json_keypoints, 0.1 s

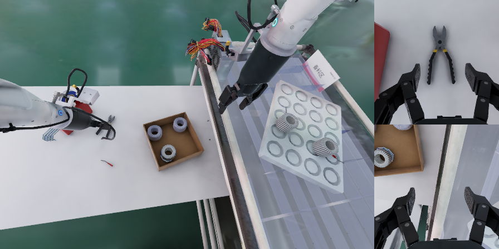R 424 -241 294, 0 0 -100, 22 -97 0, 73. L 496 227 63, 38 -14 -91, -34 -94 0, 66. Camera 147 -4 717, 46 -18 -87, -9 -98 15
{"right": {"points": [423.8, -240.9, 414.4, 413.1, -195.7, 294.4, 433.9, -286.1, 294.3]}, "left": {"points": [450.6, 244.1, 172.6, 481.6, 186.8, 63.0, 510.7, 267.8, 62.7]}}

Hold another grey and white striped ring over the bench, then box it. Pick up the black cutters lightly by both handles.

{"right": {"points": [420.5, -276.2, 424.1, 414.3, -230.1, 304.1, 425.8, -322.4, 304.1]}, "left": {"points": [450.5, 244.1, 172.6, 481.7, 187.1, 63.0, 510.7, 267.5, 62.8]}}
